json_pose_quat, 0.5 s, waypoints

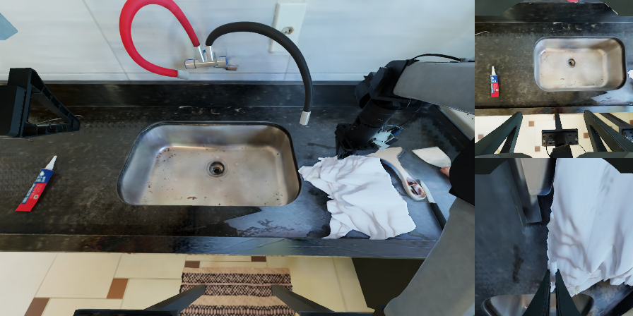R 407 -315 36, -5 1 -100, -100 -8 5, 9. L 270 267 307, 46 -2 -89, -1 -100 2, 92. Camera 116 1 458, 55 1 -83, 1 -100 -1
{"right": {"position": [0.407, -0.315, 0.036], "rotation": [0.014, 0.735, -0.678, -0.024], "gripper": 0.009}, "left": {"position": [0.270, 0.267, 0.307], "rotation": [0.011, 0.972, -0.002, 0.235], "gripper": 0.092}}

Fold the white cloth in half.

{"right": {"position": [0.410, -0.317, 0.060], "rotation": [0.002, 0.735, -0.678, -0.004], "gripper": 0.000}}
